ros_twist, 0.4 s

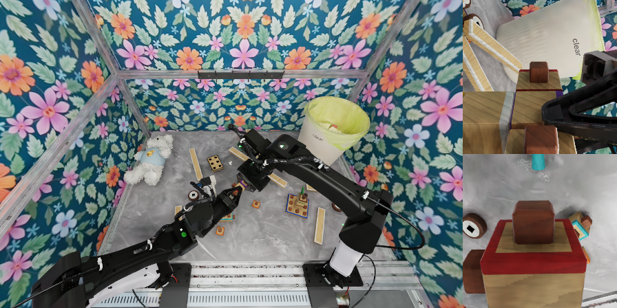R 258 15 236, 7 36 -93, -65 -69 -32, 31. L 236 37 227, 74 -66 -14, -11 -33 94, 31. Camera -46 62 799, 62 0 -78, 0 -100 0

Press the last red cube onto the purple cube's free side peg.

right_twist: {linear: {x: 0.002, y: -0.001, z: 0.000}, angular: {x: 0.00, y: 0.00, z: -0.01}}
right_gripper: {position: 0.000}
left_twist: {linear: {x: -0.005, y: -0.001, z: 0.006}, angular: {x: -0.03, y: -0.06, z: -0.04}}
left_gripper: {position: 0.000}
